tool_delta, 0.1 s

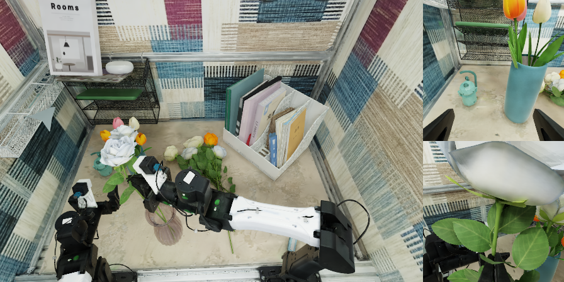R -205 517 288, -94 0 34, 34 7 94, 4. L -372 690 360, -5 10 99, 100 0 5, 92. Camera 886, 0 78 63, 100 0 0

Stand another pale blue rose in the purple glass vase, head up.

R492501505500499502496 L500500500500500500500
